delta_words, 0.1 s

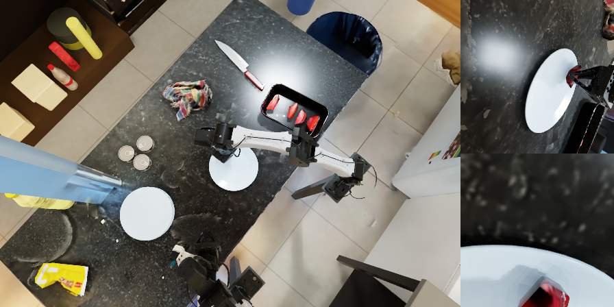R -13 1110 260, 4 100 1, 61 -3 79, 18. L -77 980 -47, -6 65 76, -7 -76 64, 19. Camera 1143, 0 97 23, 100 0 0

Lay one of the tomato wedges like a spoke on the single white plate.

R left 3 down 1 near 4 ccw 1 tipleft 1 open 15 L tipaway 0 open 1
